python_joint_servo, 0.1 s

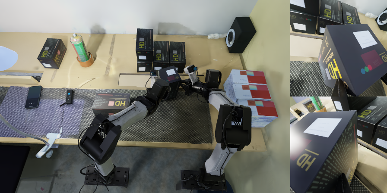R joints -3 109 67 0 -50 -19, 471 -124 137, 51 74 -43, 72 -64 -26, 0. L joints -36 99 64 -1 -16 -35, 423 -22 166, 80 -24 -56, -5 -94 34, 0. Camera -82 33 950, 49 3 -87, 4 -100 -1
right.servo_j([-0.052, 1.910, 1.173, -0.007, -0.876, -0.333])
right.gripper.move(0.000)
left.servo_j([-0.631, 1.724, 1.121, -0.015, -0.278, -0.618])
left.gripper.move(0.000)

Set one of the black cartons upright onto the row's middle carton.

right.servo_j([0.029, 1.779, 1.021, 0.189, -0.778, -0.130])
left.servo_j([-0.552, 1.715, 1.082, 0.184, 0.047, -0.398])
